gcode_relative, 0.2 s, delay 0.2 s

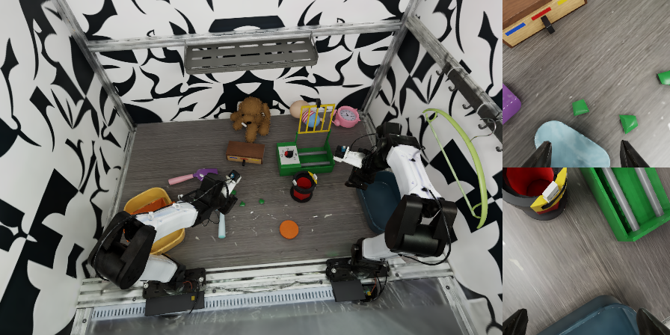R 283 -325 164, 29 24 -93, 86 -49 14, 86. L 284 116 75, 57 -36 -74, -67 -73 -16, 52. Camera -181 50 940, 56 -3 -83, -8 -100 -2

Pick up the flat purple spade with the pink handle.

T2 G91 G1 X12.6 Y25.8 Z1.7 A2.4 B3.0 C-3.9 S46.0
